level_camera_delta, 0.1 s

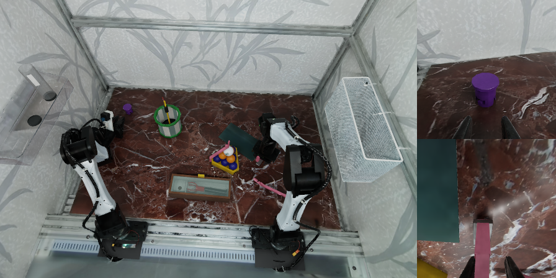R 239 932 443, -3 99 -11, 84 -3 -54, 25. L -434 928 671, 29 9 95, 96 0 -29, 30. Camera 972, 0 86 51, 100 0 0

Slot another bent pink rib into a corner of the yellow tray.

R503494519512501497501 L500500500500500500499
